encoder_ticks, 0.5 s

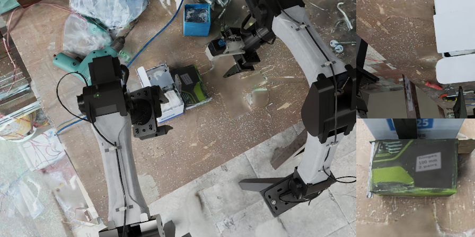R joints -10 120 101 -76 -40 -94, 397 -179 121, 4 64 -76, 99 -11 -4, 71. L joints -16 115 114 -91 35 -85, 329 26 202, -19 -55 -82, 94 -34 1, 64. Camera 179 76 986, 16 -9 -98, -48 -88 0
1937,3413,3194,1184,1593,975,71,1868,3358,3344,1011,2448,1078,64

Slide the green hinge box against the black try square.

1933,3415,3200,1177,1605,970,70,1872,3356,3362,1010,2448,1089,64
